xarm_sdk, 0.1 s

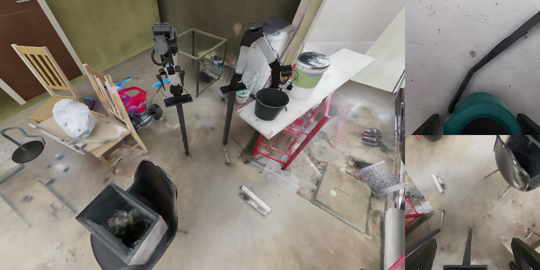R 269 -274 321, 49 0 -87, -1 -100 -1, 92. L 214 482 24, 32 17 -93, 52 -86 1, 87. Camera 981 -344 810, -59 18 -79, 31 95 -1
right.set_servo_cartesian([269.0, -273.6, 321.3, -179.4, -29.4, -0.8])
right.set_gripper_position(850)
left.set_servo_cartesian([213.6, 482.1, 23.7, 179.1, -21.2, 31.3])
left.set_gripper_position(805)

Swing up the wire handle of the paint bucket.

left.set_servo_cartesian([213.9, 483.9, 25.6, 179.4, -21.4, 31.4])
left.set_gripper_position(819)
